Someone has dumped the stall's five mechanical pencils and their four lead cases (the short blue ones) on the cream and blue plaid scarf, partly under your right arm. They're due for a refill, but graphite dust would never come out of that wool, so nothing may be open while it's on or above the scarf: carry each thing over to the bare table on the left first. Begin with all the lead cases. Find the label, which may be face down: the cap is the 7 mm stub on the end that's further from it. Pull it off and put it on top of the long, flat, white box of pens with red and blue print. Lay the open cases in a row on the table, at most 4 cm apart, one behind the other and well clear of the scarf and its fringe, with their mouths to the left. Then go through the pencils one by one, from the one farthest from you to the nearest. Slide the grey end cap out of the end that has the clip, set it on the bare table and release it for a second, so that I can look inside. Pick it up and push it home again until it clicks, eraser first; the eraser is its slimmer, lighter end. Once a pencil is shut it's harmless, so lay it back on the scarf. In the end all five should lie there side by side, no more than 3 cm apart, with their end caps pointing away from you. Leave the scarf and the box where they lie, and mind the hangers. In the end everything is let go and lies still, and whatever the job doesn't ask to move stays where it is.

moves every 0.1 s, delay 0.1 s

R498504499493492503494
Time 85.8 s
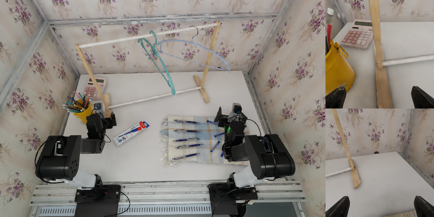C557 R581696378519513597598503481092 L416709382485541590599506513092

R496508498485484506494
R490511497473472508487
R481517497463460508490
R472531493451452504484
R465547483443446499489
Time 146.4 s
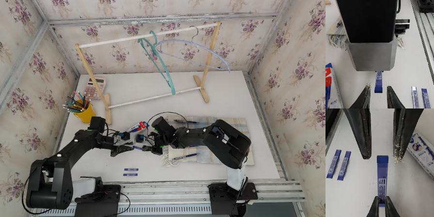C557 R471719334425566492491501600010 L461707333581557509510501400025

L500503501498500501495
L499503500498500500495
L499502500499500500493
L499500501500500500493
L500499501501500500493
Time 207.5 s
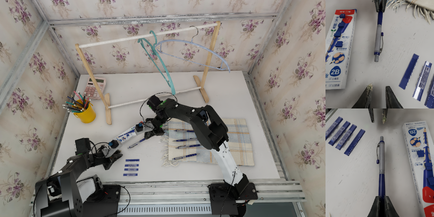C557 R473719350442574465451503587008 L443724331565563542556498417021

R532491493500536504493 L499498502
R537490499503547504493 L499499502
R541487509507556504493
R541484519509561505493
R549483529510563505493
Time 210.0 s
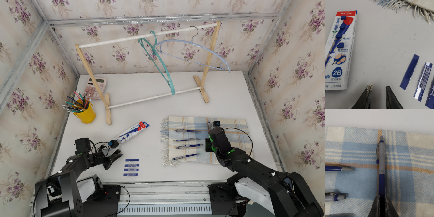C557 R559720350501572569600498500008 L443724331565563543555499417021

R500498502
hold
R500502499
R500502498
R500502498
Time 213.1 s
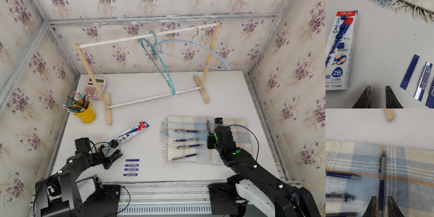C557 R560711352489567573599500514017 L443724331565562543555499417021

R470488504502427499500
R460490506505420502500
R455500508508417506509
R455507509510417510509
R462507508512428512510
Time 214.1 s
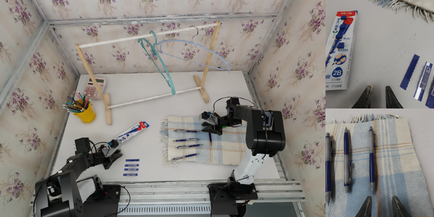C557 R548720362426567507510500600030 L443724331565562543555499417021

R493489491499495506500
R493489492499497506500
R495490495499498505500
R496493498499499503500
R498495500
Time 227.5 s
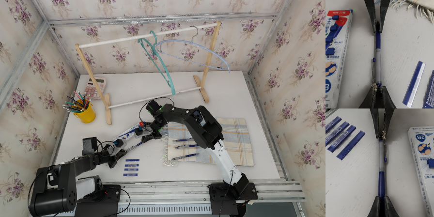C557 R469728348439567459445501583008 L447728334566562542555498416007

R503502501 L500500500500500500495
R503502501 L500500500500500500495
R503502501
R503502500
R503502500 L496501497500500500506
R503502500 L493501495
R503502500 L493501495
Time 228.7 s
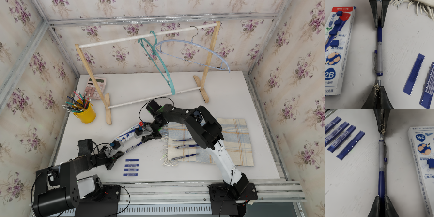C557 R469728348439567459445501583008 L443728332565562544556499417005

R503502501 L495501493
R503502500 L499501492
R503502500 L502500493498502498500
R503502501 L504500493497501498500
R503502501 L505500494497501498500
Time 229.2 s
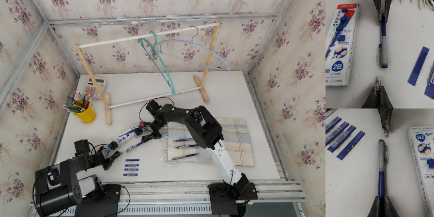C557 R469728348439567459445501583008 L440728332564562545556503417005

R503502500 L504500494497501498500
R503502501 L504501494497500497500
R503502501 L503501495497500498500
R503502500 L503500496
R503502501 L503500497
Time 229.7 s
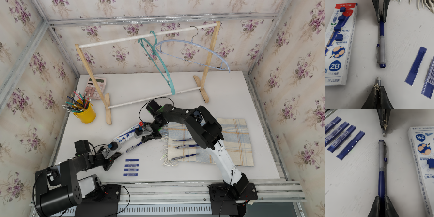C557 R469728348439567459445501583008 L441728331565562544555501417005

R503502500 L502500498
R503502500
R503502500
R503502500
R503502501
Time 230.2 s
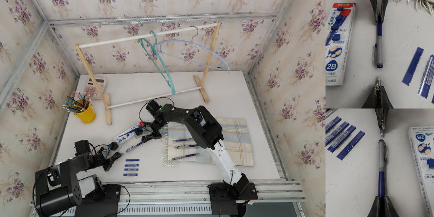C557 R469728348439567459445501583008 L442728330565562543555499417005

R503502501
R503502501501501497493 L499500501501500500515
R503502501502501496493 L499500500501500500515
R503502501502501496493 L499500500501500500510
R503502501501501496493
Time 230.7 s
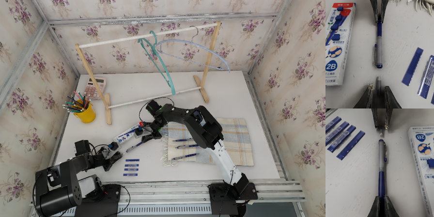C557 R469728348439568459445501583008 L442728330565562543556499417019

R503502501501501496493
R503502501501501496493
R503502501501501496493
R503502501501501496493
R503502501501501497493
R503502501501501497493
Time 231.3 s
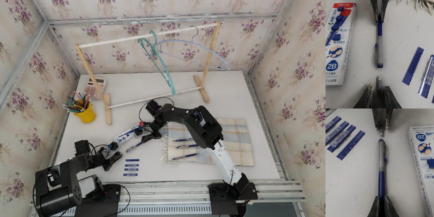C557 R469728348439568459445501583008 L441728330565562543555500417019

R503502501501501497493
R503502501501501497493
R503502501501501497493
R503502501501501497493
R503502501501501497493
R503502501501501497493
R503502501501501497493
R503502501501501497493
R503502501501501497493
R503502501501501497493
R503502501501501497493 L500500500500500500495
R503502501501501497493 L500500500500500500495
R503502501501501497493 L500500500500500500493
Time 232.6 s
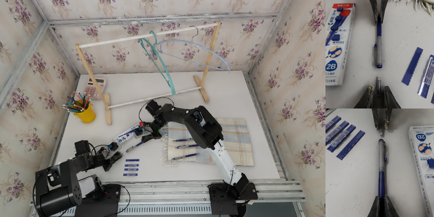C557 R469728348439568459445501583008 L442728330566562543555499417015

R503502501501501497493 L500500500500500500494
R503502501501501497493 L500500500500500500495
R503502501501501497493 L500500500500500500495
R503502501501501497493 L500500500500500500495
R503502501501501497493 L500500500500500500495
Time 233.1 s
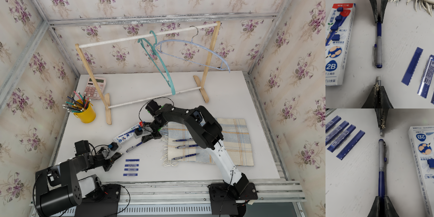C557 R469728348439568459445501583008 L442728330566562543555499417005

R503502501501501497493
R503502501501501497493
R503502501501501497493 L500497500496500506506
R503502501501501497493 L500494499492500512500
R503502501501501497493 L499493501488500519500
R503502501501501497493 L495495504484497523500
R503502501501501497493 L492499503481494525500
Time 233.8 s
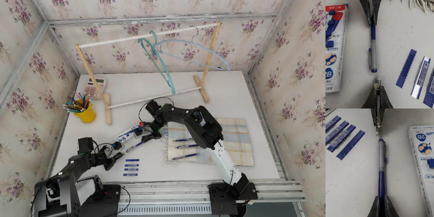C557 R469728348439568459445501583008 L445725330560572535549501413005

R503502501501501497493 L490502501480492527500
R503502501501501497493 L489503503486491522500
R503502501501501497493 L488503504491491516500
R503502501501501497493 L489503505496491510500
R503502501501501497493 L493499508499493507500
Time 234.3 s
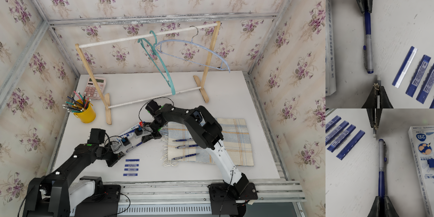C557 R469728348440568459445501583008 L444726328544587522552496415005

R503502501501501497493 L497497511501496505500
R503502501501501497493 L498496512502497504500
R503502501501501497493 L497496512503497504500
R503502501501501497493 L496496512503497504500
R503502501 L496496511503497504500
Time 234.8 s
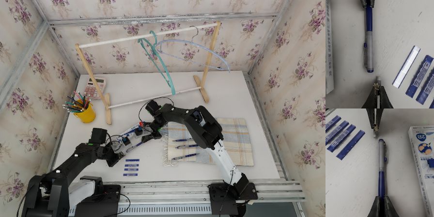C557 R469728348440568459445501583008 L445727329542588522554495416005

R503502501 L496496511503498504500
R503502501 L496496511503498504500
R503502501 L496496510503498504500
R503502501 L497496508503499502500
R503502501 L499497505
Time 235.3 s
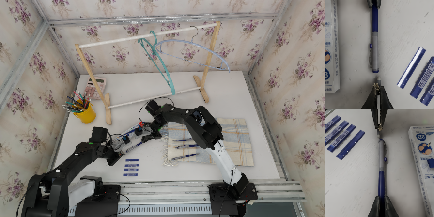C557 R469728348440568459445501583008 L444726331539589524555498417005

R503502501 L500498502
R503502501
R503502501
R503502501
R503502501 L500498502
R503502501 L500498503
R503502501 L500498502
R503502501
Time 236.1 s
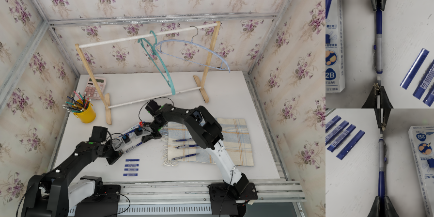C557 R469728348440569459445501583008 L444725332539589525555500417005

R503502501
R503502501
R503502501
R503502501
R503502501
R503502501
R503502501
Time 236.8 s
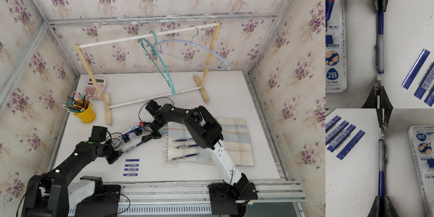C557 R469728348440569459445501583008 L444725332539589525555500417005

R503502501
R503502501
R503502501
R503502501 L502500500
R503502501 L502500501
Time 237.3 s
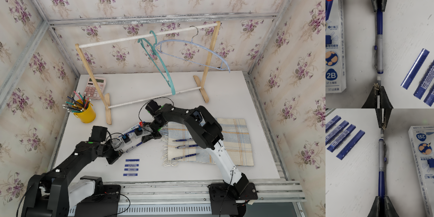C557 R469728348440569459445501583008 L444725332539589525555499416005

R503502501 L503500501
R503502501 L503500502
R503502501 L503499502
R503502501 L504499503
R503502501 L504499504
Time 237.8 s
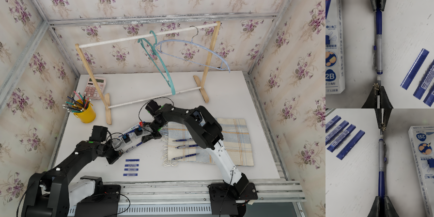C557 R469728348440569459445501583008 L444726332539589524554499416005

R503502501 L504499504
R503502501 L503499504
R503502501 L502499504
R503502501 L502499504
R503502501 L501499504
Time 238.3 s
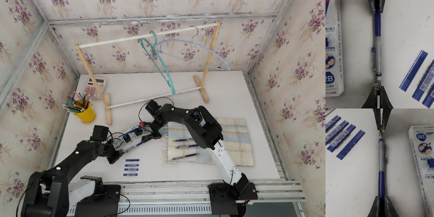C557 R469728348440569459445501583008 L445726332539589523554498416005

R503502501 L501499504
R503502501 L501498504
R503502501 L501499504
R503502501 L501499504
R503502501 L500498503
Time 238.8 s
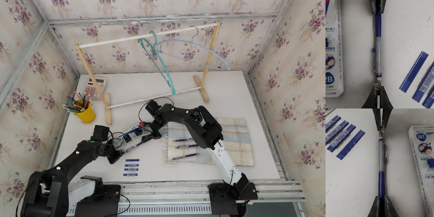C557 R469728348440569459445501583008 L445726332539589524555498417005

R503502501 L500498503
R503502501 L500498503
R503502501 L500498503
R503502501 L500498502
R503502501 L500498502
R503502501 L500498502
R503502501 L500499502
R503502501 L501499502
R503502501 L501499502
R503502501 L501499502
R503502501 L500499502
R503502501 L500499502
R503502501 L500499502
R503502501 L501499501
R503502501
R503502501
R503502501 L500503499502499498500
R503502501 L500506496503499495500
R503502501 L501510494504500493500
R503502501 L501511492503500492500
R503502501 L501511492501501494500
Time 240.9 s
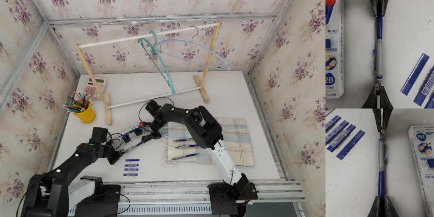C557 R469728348440569459445501584008 L446726333544585529556499417005

R503502501 L500511491501501495500
R503502501 L500511491501501494500
R503502500 L500511490502501493500
R503502500 L500511490502501493500
R503502500 L500510491502501495500
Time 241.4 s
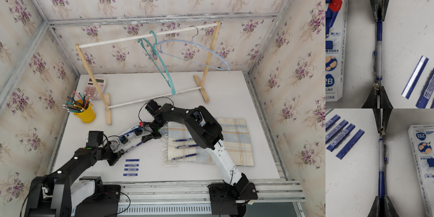C557 R469728348440569460445501584008 L446727333552579534556499417005

R503502500 L501509492501501497500
R503502500 L501508493500501498500
R503502500 L501507494500501498500
R503502500 L501506496500501497500
R503502500 L501505497500501497500
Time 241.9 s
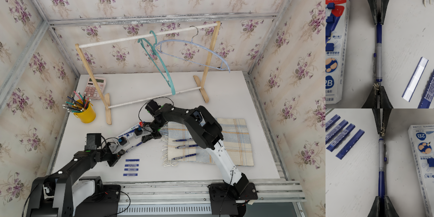C557 R469728348440569460445501584008 L446727333555575537556500417005

R503502500 L501505497
R503502500 L501505497
R503502500 L500505497
R503502500 L500505496
R503502500 L500505496
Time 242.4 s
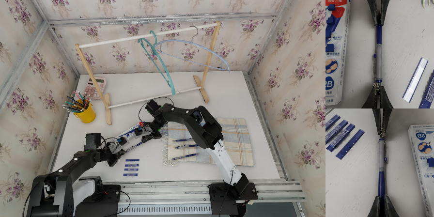C557 R469728348440569460445502584008 L446727333556574536555499417005

R503502500 L500505496
R503502500 L500505496
R503502500 L500504496
R503502500 L500504496
R503502500 L500504496
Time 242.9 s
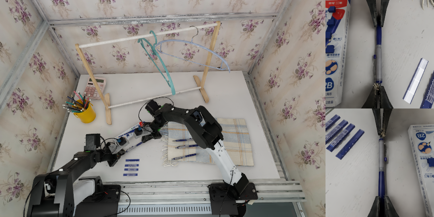C557 R469728348440569460445502584008 L446727333557573537555500416005

R503502500 L499504496
R503502500 L500503496499499499500
R503502500 L501503497501499497500
R503502500 L502503497502499495500
R503502500 L503502498502500494500
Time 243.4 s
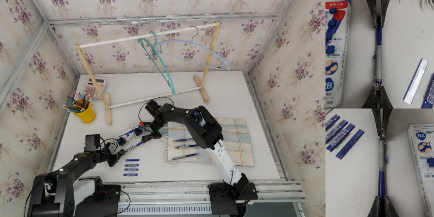C557 R469728348440569460445502584008 L447728334559570539555500417005

R503502500 L503501498502500494500
R503502500 L503501498502500494500
R503502500 L503501498502500494500
R503502500 L503501499502500494500
R503502500 L503501498501501496500
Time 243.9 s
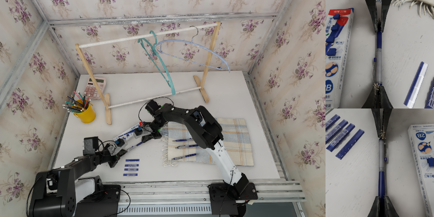C557 R469728348440569460445501584008 L447728334564564543556500417005

R502502500 L503500498
R502502499 L502500497
R502502499 L502501497
R502502499 L502501497
R502502499 L502501497
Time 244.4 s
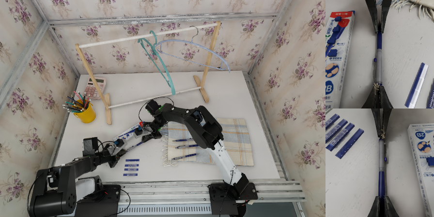C557 R469728348440570460446501584008 L447728334565562544556500417005

R502502499 L502501497
R502502498 L502501497
R502502498 L502501497498500499517
R502502498 L502501497498500499517
R502502498 L502501496497500499511
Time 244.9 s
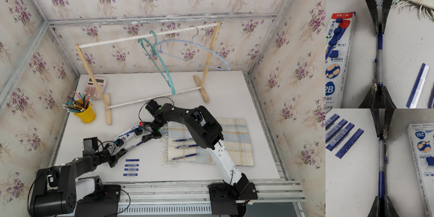C557 R469728348440570460446501584008 L447727336565561546555503417021

R502502498 L502503492495500499500
R502502498 L502504491494500499500
R502502499 L502503492495500499500
R502502499 L496495490496500499500
R502502498 L490487489
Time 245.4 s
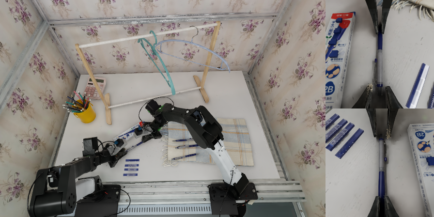C557 R469728348440570460446501584008 L447728334565563543555500417021

R503490498500502498493 L487479490
R504479497500504498493 L488477490
R505467496501506498493 L492478486497504499500
R506457497501508498493 L493479484497504499500
R501458501502506501493 L493478484497504498500
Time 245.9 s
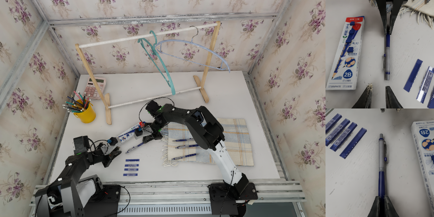C557 R472727346444574462448505586008 L441719333563563546558501419021

R496462505502505505493 L493477485498504498500
R491465506501503508493 L498484488498504498500
R490466506501502510493 L503491489499504498500
R490466506502501510493 L505496491499503498500
R490466506502501510493 L503496495
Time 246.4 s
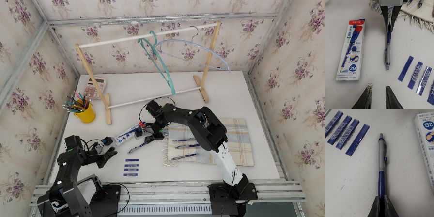C557 R474726346447577464451508587008 L439714330564563544557500418021

R489466506502501510493 L502497498
R489470505501501510493 L501497499
R503477503501511509493 L500497500
R516485499500521506493 L500498501
R536489497500537504493 L499498501
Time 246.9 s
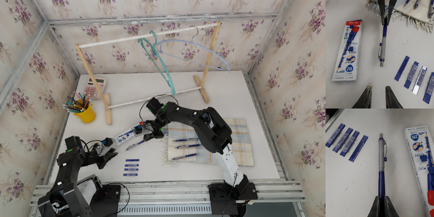C557 R476719343441574469459506591008 L439713329565562543556499417021

R541486505503549504493 L499498502
R547484515506558504493
R548482525508563505493
R556482534508564505493
R566484538508565504493
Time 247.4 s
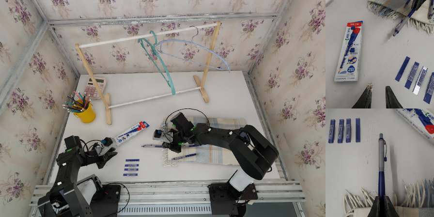C557 R501716337436576510521505598008 L439713329565562544556500417021

R574486540507563503493
R580488537506561502493
R584491531505558501493
R588495524503555500493
R591500517501552498493
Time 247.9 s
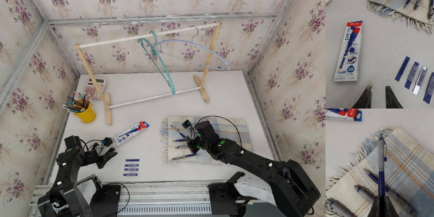C557 R531710346458572555581501559008 L439713329565562543556499417021

R594503513500551497493
R585511510499546497493
R576517507499540497493
R548527505499526496493
R525531505501515497493
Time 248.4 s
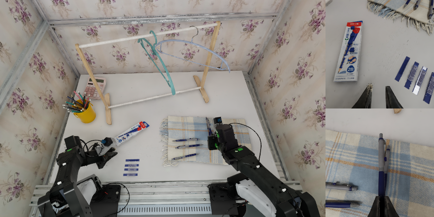C557 R562715348495575566600501506008 L439713329565562543556499417021

R508520508503507498493
R503504513506504499493
R500489517509503499493
R501490515508502499493
R502492512506502498493
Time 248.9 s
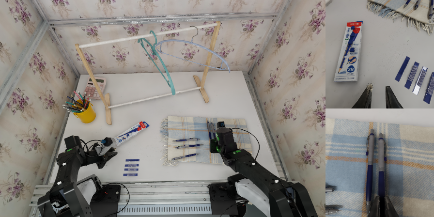C557 R563721347498576565600500502008 L439713329565562544556500417021

R502493511506502498493
R502495509504502498493
R501495507503501499493
R500497504
R499497503
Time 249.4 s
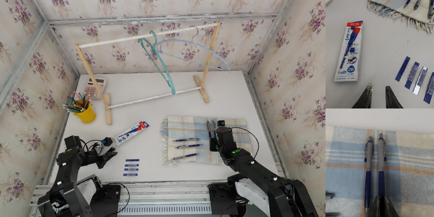C557 R564720350501573568600498500008 L439713329565562544556500417021

R499498502
hold
hold
hold
R498504501
R498510502
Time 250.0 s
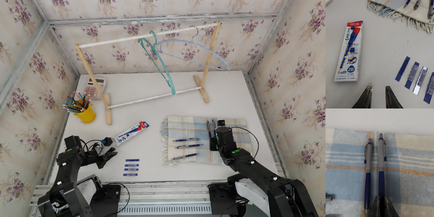C557 R564720350501573568600498500008 L439713329565562544556500417021

R498515502
R498518501
R499514499
R500508498
R501504497501501501514
